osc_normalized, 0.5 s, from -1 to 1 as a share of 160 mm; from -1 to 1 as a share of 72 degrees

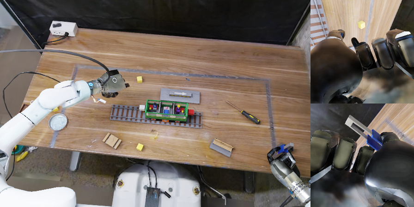R 343 -489 156, 86 -29 -43, -31 -95 3, 19, tips 37 -142 241, 38 -170 241, 32 -137 144, 51 -142 133, 63 -144 118. L 552 209 159, 31 8 -95, 75 -64 19, 20, tips -40 150 233, -40 178 233, -17 148 143, 1 156 132, 19 161 122. Camera 32 1 1135, 43 4 -90, 9 -100 0

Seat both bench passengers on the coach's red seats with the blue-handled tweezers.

[0.142, -0.229, -0.003, -0.004, -0.003, -0.007, 0.55, 0.000, 0.000, 0.000, 0.000, 0.000, 0.000, 0.000, 0.000, 0.000, 0.000, 0.000, 0.000, 0.000, 0.000, 0.000, 0.000, 0.000, 0.000, 0.000, 0.000, 0.000, 0.53, 0.000, 0.000, 0.000, 0.000, 0.000, 0.000, 0.000, 0.000, 0.000, 0.000, 0.000, 0.000, 0.000, 0.000, 0.000]
